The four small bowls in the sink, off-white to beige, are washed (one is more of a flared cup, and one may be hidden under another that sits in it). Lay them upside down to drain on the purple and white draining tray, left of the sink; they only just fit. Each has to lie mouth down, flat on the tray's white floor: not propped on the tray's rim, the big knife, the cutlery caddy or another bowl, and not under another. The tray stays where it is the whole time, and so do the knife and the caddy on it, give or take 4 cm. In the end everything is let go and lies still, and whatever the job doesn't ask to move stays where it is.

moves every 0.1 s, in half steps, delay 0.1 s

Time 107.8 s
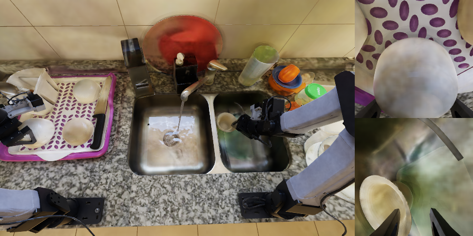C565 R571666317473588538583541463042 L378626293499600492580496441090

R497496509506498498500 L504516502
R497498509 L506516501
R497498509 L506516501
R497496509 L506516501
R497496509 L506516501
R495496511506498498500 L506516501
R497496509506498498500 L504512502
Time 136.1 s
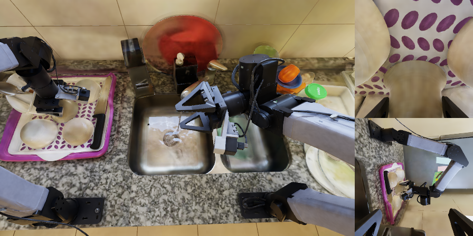C565 R504584290404510475488401505092 L397629320480598496515499401069

hold
L498508501
L498516501
L500514500
L500510500
L500506500500498500514
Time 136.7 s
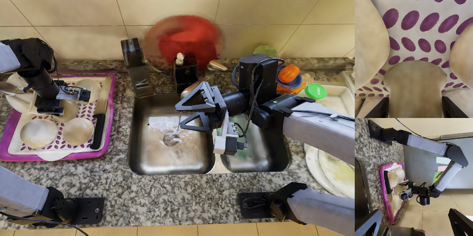C565 R504584290404510475488401505092 L397630320480598496514499401069

L500506500500498500512
L500506500500498500510
L501506497
L501504497
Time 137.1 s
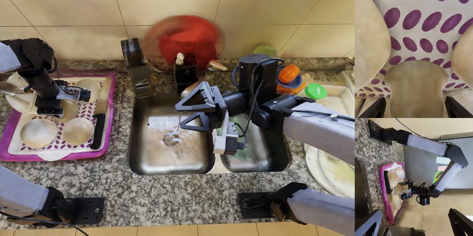C565 R504584290404510475488401505092 L397630320479598497514500401080

L501504497
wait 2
L500496500
L500492500
L501472502
L501454502
L507422503
L513398501
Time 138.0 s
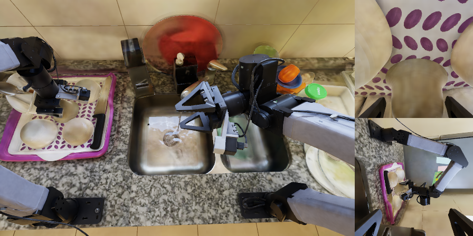C565 R504584290404510475488401505092 L397628321479598497514500401080

L522382497499500498509
L531374489497498499509
L533392481497498499507
L532410476
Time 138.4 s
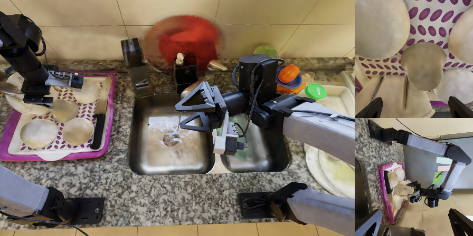C565 R504584290404510475488401505092 L397614324479598498514501401089

L524440472
L516452477
L514462481
L513464487
